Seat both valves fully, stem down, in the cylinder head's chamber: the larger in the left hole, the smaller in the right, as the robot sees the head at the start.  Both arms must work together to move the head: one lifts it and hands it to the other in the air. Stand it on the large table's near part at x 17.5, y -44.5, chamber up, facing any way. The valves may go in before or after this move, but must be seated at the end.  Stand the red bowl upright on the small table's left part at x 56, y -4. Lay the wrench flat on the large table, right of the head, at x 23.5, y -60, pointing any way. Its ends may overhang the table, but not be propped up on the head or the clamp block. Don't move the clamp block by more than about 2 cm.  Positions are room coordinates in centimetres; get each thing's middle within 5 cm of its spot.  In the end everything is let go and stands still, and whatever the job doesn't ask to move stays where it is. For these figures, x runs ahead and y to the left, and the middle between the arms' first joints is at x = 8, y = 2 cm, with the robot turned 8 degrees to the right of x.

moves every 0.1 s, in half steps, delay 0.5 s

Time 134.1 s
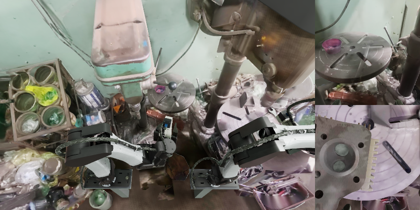C556 R623672326497586551593484532034 L513684352527518595596501472050

hold
hold
hold
hold
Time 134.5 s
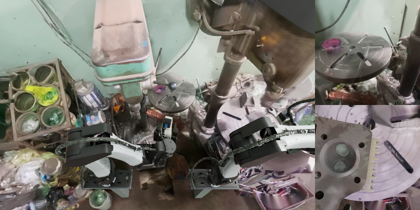C556 R623673326496586551594485532034 L513684352527518595596501472050

done
